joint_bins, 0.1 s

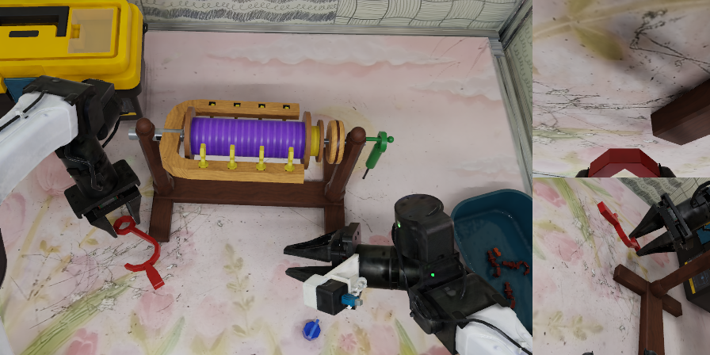R joints 20 57 24 -3 -53 -72, 196 -84 154, 16 92 -35, 78 9 62, 26. L joints -15 114 85 -78 17 -46, 285 182 64, -36 -23 -91, 56 -83 -1, 34. Camera -3 -11 843, 43 -4 -90, -1 -100 4

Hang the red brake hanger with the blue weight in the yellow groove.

141 132 128 136 139 127 75 128 127 128 128 128 128 0
